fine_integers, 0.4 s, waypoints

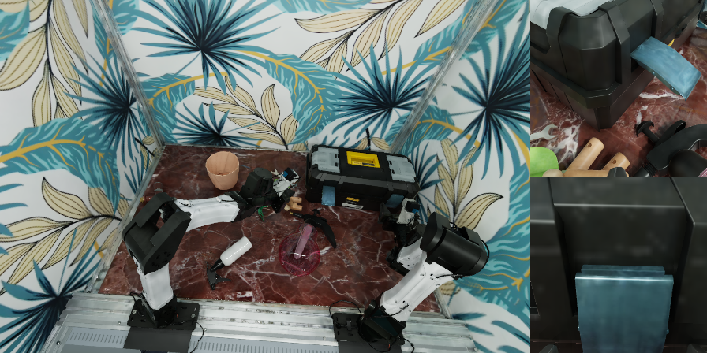R 387 -462 90, 99 -6 -10, -6 -100 1, 76. L 373 -69 156, 48 -77 -42, -85 -53 0, 0. Camera -101 20 817, 64 1 -77, 6 -100 3
38675,-46176,9018,23007,-520,20707,7579,37291,-6891,15620,19905,-11056,12725,0

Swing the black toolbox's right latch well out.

40044,-46511,7528,23344,-995,20327,7242,38812,-8842,12785,20214,-10548,13099,0
